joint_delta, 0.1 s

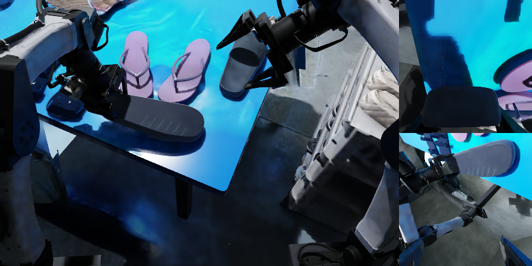R joints 16 110 111 -80 -50 44, 336 -76 266, -10 78 -62, -42 -59 -68, 91. L joints -10 122 98 -67 20 -86, 386 179 73, -8 -33 -94, 97 -24 1, 67. Camera -76 36 729, 50 -6 -86, -6 -100 4

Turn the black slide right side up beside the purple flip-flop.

R500500500500500500501 L512435481515547564459
